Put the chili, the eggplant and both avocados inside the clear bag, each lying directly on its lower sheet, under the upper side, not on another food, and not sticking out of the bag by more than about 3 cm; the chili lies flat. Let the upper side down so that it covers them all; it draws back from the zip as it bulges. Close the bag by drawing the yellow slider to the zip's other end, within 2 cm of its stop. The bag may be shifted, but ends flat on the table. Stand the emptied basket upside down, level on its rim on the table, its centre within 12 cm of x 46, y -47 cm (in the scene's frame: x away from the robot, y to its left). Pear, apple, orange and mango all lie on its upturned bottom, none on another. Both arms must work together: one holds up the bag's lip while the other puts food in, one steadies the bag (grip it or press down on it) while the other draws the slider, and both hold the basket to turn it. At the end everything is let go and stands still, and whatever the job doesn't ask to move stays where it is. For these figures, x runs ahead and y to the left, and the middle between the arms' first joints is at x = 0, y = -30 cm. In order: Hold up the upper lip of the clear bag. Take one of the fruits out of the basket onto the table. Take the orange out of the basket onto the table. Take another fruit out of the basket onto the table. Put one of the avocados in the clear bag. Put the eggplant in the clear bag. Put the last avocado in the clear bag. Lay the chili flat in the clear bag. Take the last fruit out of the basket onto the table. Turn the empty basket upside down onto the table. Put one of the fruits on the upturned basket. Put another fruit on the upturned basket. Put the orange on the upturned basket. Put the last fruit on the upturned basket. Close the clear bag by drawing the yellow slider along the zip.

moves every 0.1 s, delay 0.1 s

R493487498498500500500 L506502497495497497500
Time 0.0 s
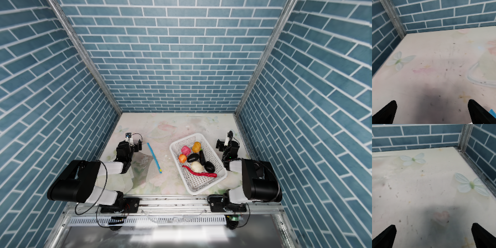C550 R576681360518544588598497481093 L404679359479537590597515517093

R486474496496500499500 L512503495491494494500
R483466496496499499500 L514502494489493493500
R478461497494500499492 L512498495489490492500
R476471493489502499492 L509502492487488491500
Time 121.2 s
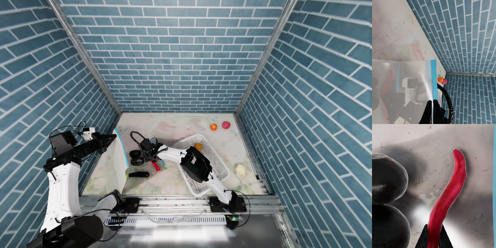C550 R434695334454586523582530550011 L405628336545540580536410525003

R493495506504502503490
R494493505503501503490
R495493504502501502490
R496494503
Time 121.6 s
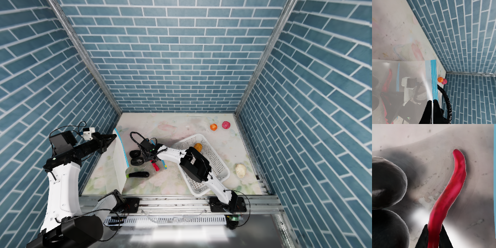C550 R433695335454585526582529550011 L405628336545540580536410525003

R497494503
R497495502
R497495502
R497495502
R497495502
R497495502
R497495502
R498496501
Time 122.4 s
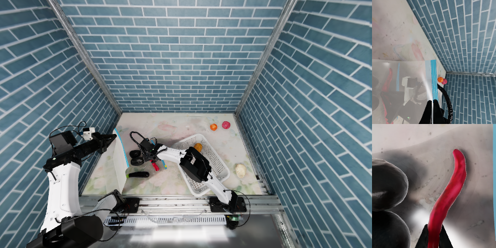C550 R432695335454585526582529549011 L405628336545540580536410525003

R499498500
hold
hold
R500499500500500500518
R500499500500500500518
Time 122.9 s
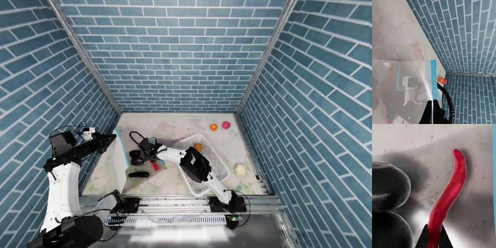C550 R432694335453584527582529549012 L405628336545540580536410525003

R500499500500500500515
hold
hold
hold
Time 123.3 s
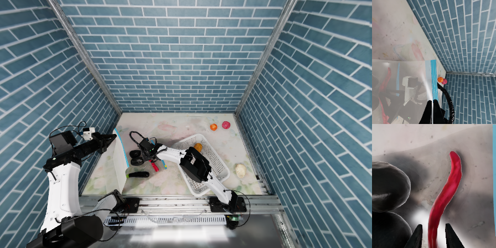C550 R432694335453584527582529549028 L405628336545540580536410525003

R512482507500502499507
R523464514500505498507
R536446515499510497520
R543427514500514497516
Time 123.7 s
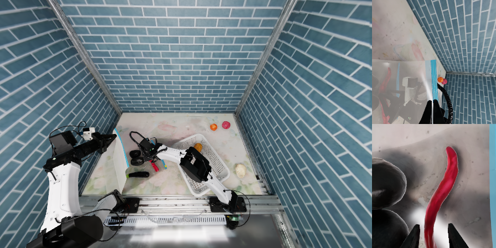C550 R435694335457587526584527548039 L405628336545540580536410525003

R533431511501512500524
R534430507502513499516
R541438504500515496509
R554446502498517493510
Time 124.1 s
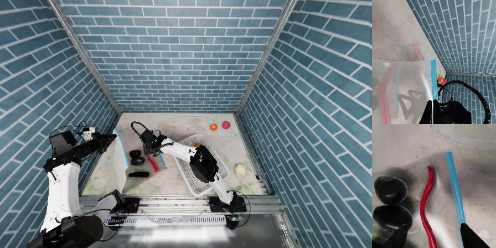C550 R443676339462587531589526537066 L405628336545540580536410525003

R563447503498518492510
R566456504498518493508
R565466505499517494500
R561478503499515494500
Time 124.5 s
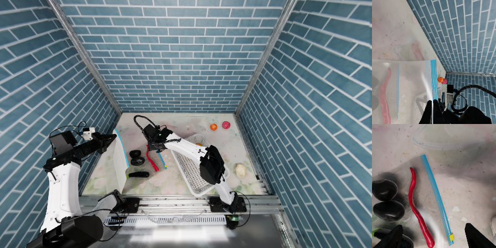C550 R459662341473590535596520521078 L405628336545540580536410525003

R561490500498514493500
R560496500498513493500
R560497500498513494500
R546494500499510496500
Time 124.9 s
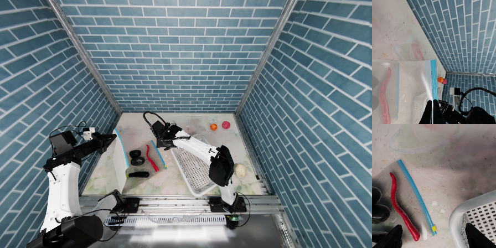C550 R472661341482592536598515510078 L405628336545540580536410525003

R545492500500509496500
R547493499500510496500
R555496498499511494500
R545495498499509495500
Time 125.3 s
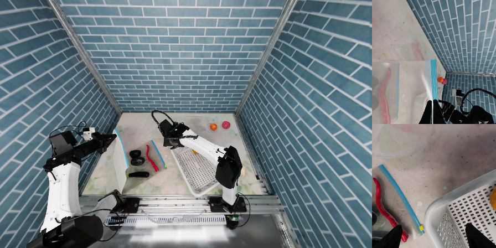C550 R484661342488592536599512500078 L405628336545540580536410525003

R546498499500510495500
R548503498499510495500
R553508496499511494500
R553511499499512494500
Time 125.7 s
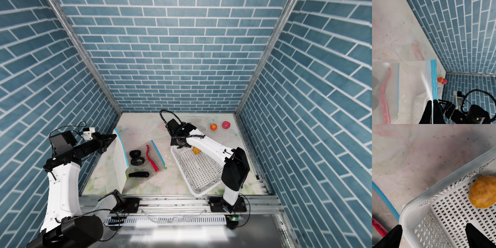C550 R496662343496593535599508491078 L405628336545540580536410525003

R551514500500513495500
R545516500500512495500
R535512499501509496500
R528510500502507497500
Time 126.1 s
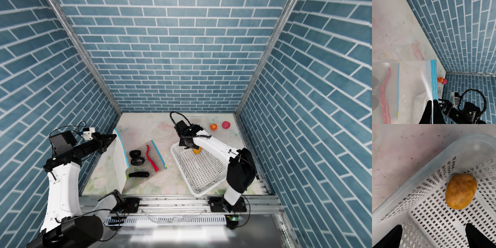C550 R510668343506594533598502478078 L405628336545540580536410525003

R524510500502506498500
R523510500502505498500
R522509501501505498500
R519507500501505498500
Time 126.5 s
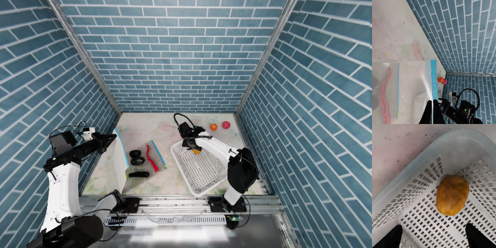C550 R514672344508594533597500475078 L405628336545540580536410525003

R517505499501504498500
R517506497501503498500
R518507497501503498500
R518506497500503498500
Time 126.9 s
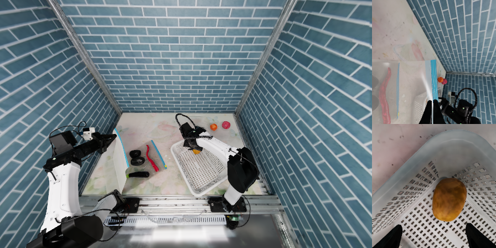C550 R516674345509594533596500472078 L405628336545540580536410525003

R517503497501503498500
R514501497501503498500
R513500495
R512499495
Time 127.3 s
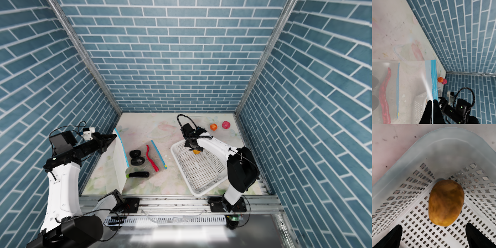C550 R517676346510594533596500471078 L405628336545540580536410525003

R512499495
R512499495
R512499494
R512499494
R510499495
R508498496
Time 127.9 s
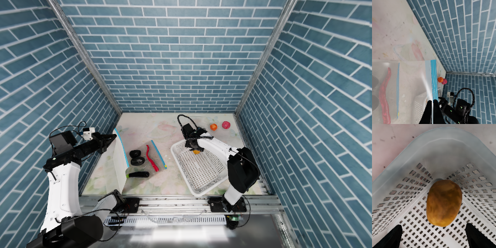C550 R518676345511594533595500470078 L405628336545540580536410525003

R508498496
R508498496
R508498496
R508499496
R507499496
R506500497
R504501497
